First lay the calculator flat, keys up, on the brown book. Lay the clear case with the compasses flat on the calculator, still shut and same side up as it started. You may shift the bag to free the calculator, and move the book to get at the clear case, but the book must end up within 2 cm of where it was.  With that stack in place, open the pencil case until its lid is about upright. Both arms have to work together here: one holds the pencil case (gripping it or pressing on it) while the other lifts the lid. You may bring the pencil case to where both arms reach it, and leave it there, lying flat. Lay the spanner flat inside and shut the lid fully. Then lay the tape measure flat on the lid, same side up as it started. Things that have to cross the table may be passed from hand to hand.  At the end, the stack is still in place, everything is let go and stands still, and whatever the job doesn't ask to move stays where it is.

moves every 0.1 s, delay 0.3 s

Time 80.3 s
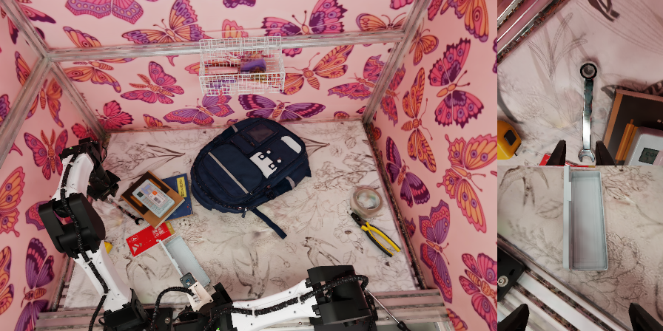C557 R461721285462577551580500560086 L373727366489599493554512583025

R501504500 L502500501
R501503500
R501503500
R501503500
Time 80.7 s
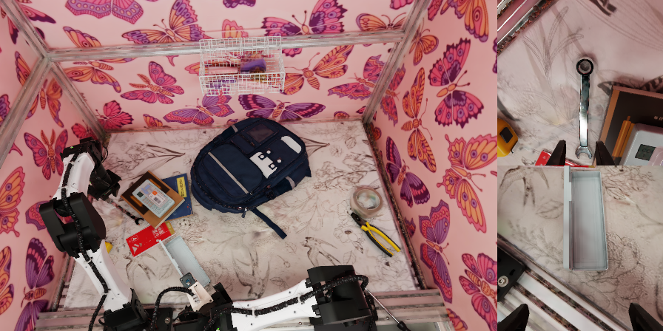C557 R461721285462577551580500560086 L374727367491599493554511584025

R501503500
R501503500 L499512499499500499500
R501503500 L499523499499499498500
R501502500 L499522499
L498524498
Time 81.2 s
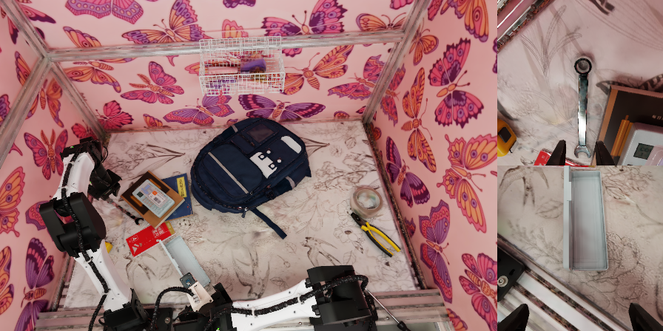C557 R461721285462577551580500560086 L375727367492599493554510584025

L497522499499500499500
L497521499
L497523498
L497521497
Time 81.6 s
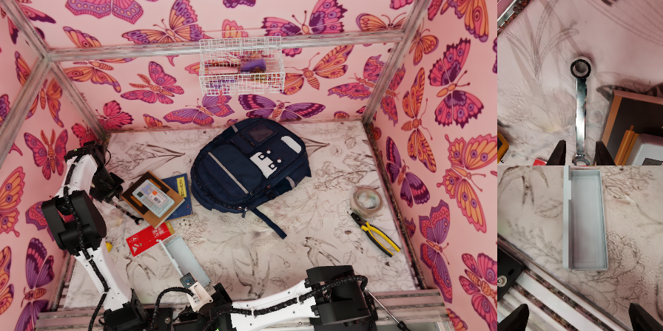C557 R461721285462577551580500560086 L375733367494599492554511584025

L496518498
L495516499
L495515499
L495515497
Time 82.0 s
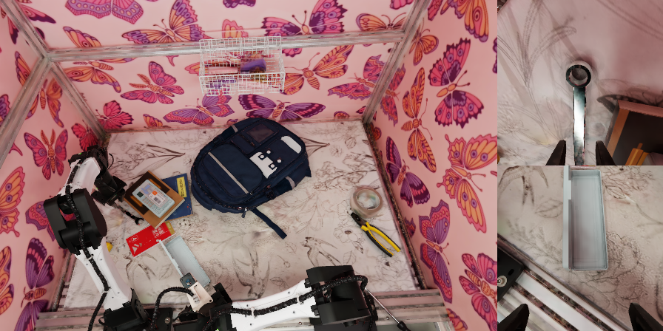C557 R461721285462577551580500560086 L375738366494599491554511584025

L495515496
L495514496
L495511496
L495508496
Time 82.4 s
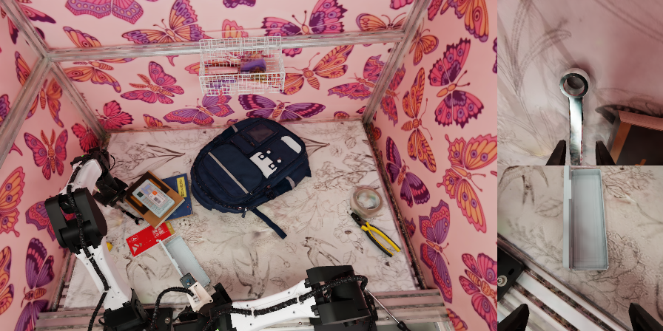C557 R461721285462577551580500560086 L375741367494599491554511584025

L495506496
L495505496
L496505495
L496505495
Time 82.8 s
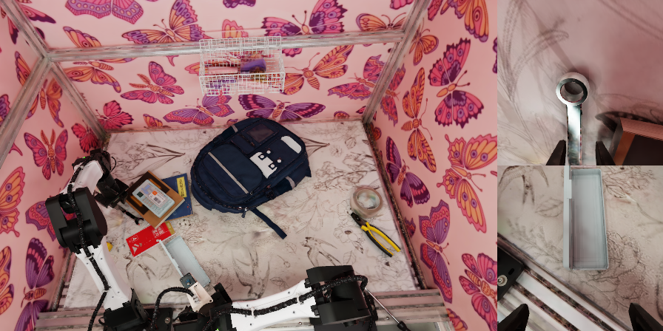C557 R461721285462577551580500560086 L375743367494599492554510584025

L496505496
L497503498
hold
hold
hold
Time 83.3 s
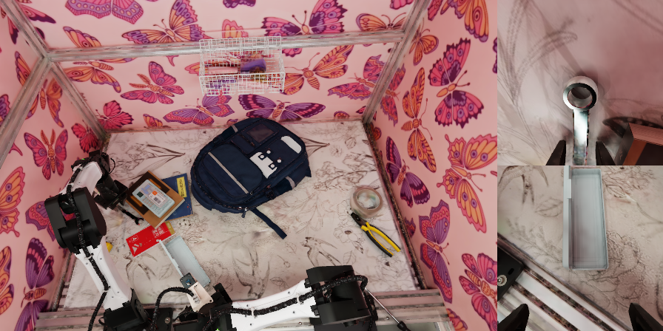C557 R461721285462577551580500560086 L374744366494599491554511584025

L500501500500500500494
L500501500500500500494
L500501499500500500488
L500500498500500500489
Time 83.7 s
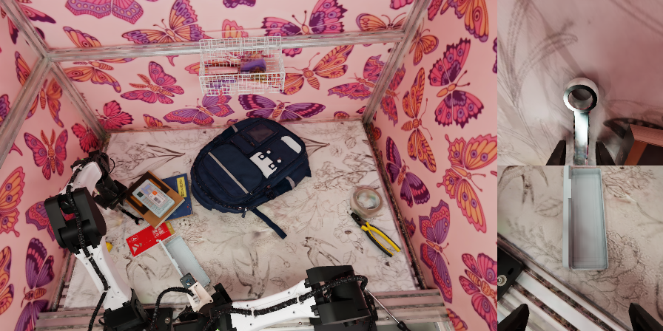C557 R461721285462577551580500560086 L374744366494599491554510584024

L500500497499500500491
L500500497499499500493
L500500497499499500495
L500500497499499500495
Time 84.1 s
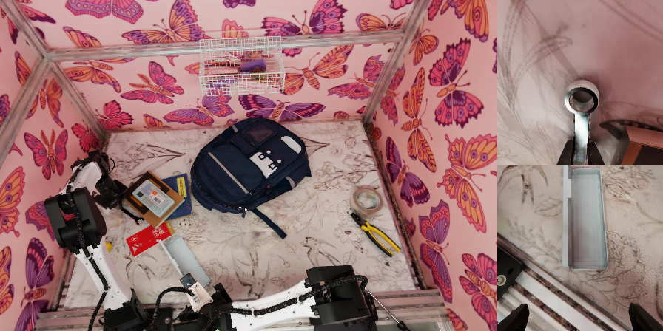C557 R461721285462577551580500560086 L374744366494600492554509584012

L496494493499500500504
L492487488
L493473488
L495459490
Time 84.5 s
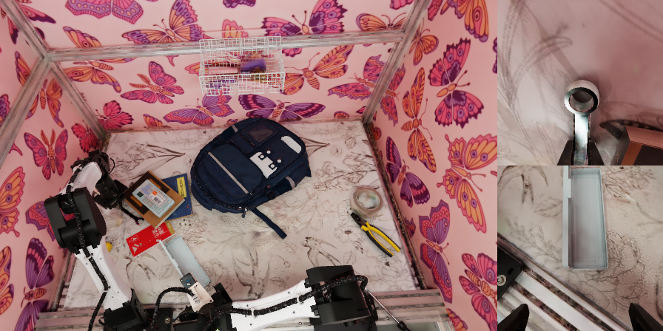C557 R461721285462577551580500560086 L374744366494600492554509584012

L502447495
L506435502504501502500
L512431503505502503500
L518433498505502503500
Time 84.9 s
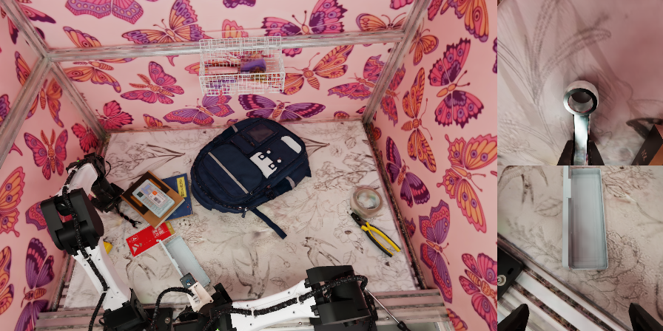C557 R461721285462577551580500560086 L373743362497599487553512584012

L528447489504503502500
L535459483503504501500
L539470479503505501500
L539478478503505501500
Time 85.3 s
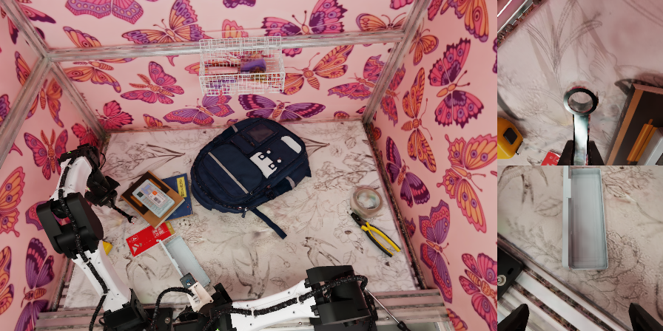C557 R461721285462577551580500560086 L375729362496599489554512583012

L539481480504505501500
L537482483506504502500
L537482486507504502500
L537483487507504501500
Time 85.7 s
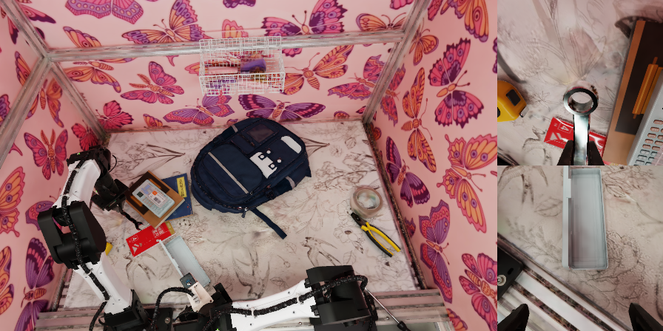C557 R461721285462577551580500560086 L387725353495599486559514579012

L537484487507504501500
L537485486507504501500
L537486484507503500500
L537486484506503500500
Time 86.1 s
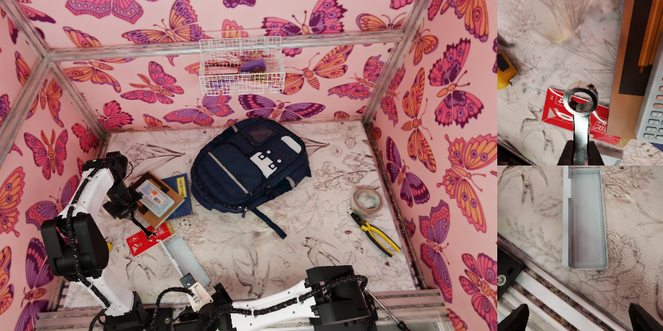C557 R461721285462577551580500560086 L399724346494599486564514575012

L538486484506503499500
L539487484506503499500
L539488483506503499500
L539488482505502498500
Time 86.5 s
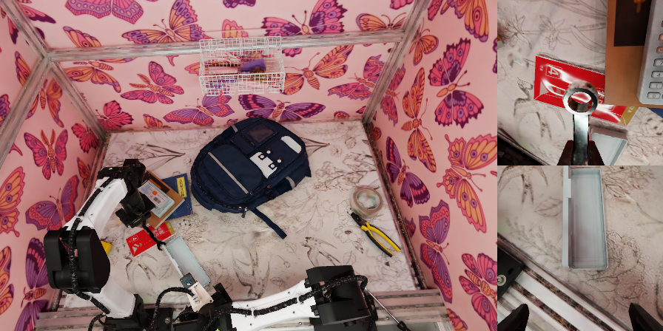C557 R461721285462577551580500560086 L410723339492599487569515571012

L540489482505502498500
L540489481505502497500
L540489479504502497500
L540489479504501497500
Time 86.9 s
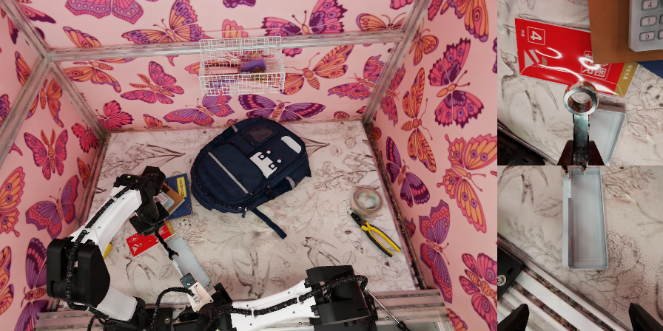C557 R461721285462577551580500560086 L422722333490599489574515566012

L538494480503501497500
L536500479503501497500
L525499486503499497500
L516505493504498496500
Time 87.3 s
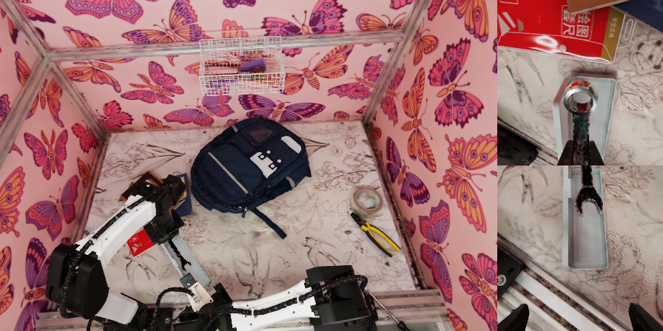C557 R461721285462577551580500560086 L434722327489599491578514561012

L510508499504497495500
L508512499504498496500
L509507501504499496500
L510505504504499495500
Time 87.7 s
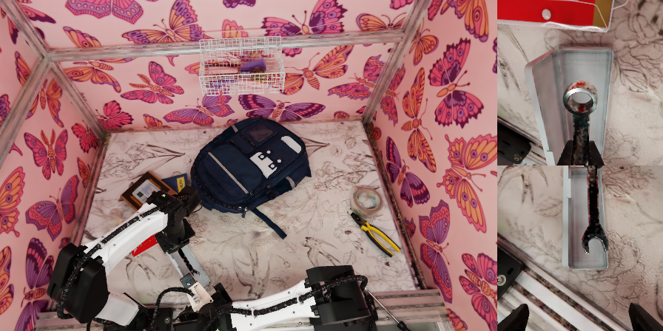C557 R461721285462577551580500560086 L440726321488599490579516559012

L510504505504499495500
L509504504503500496500
L508503503503500496500
L508503503503500497500
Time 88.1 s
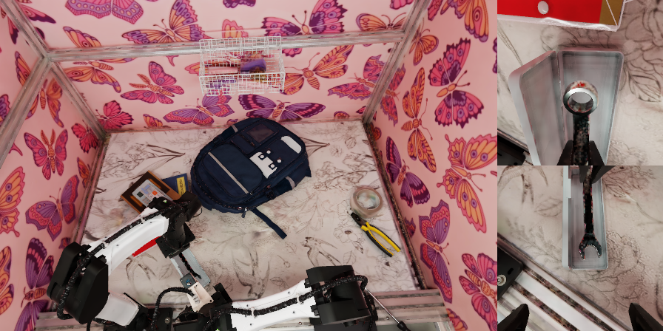C557 R461721285462577551580500560086 L439731320488599491578515561012

L507504502502500497500
L507503503502500497500
L507501503502500497500
L507499503501500497500
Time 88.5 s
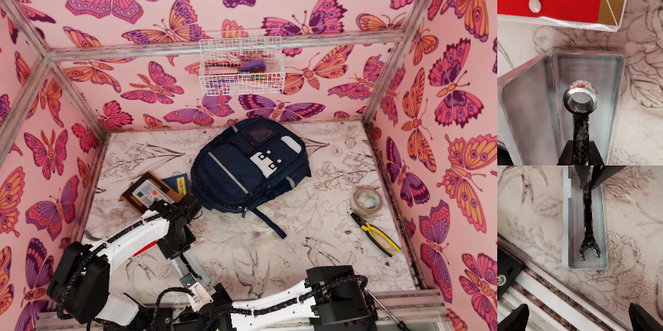C557 R461721285462577551580500560086 L439734320489599492578513561012

L507497503
L507496502
L507495502
L507495502
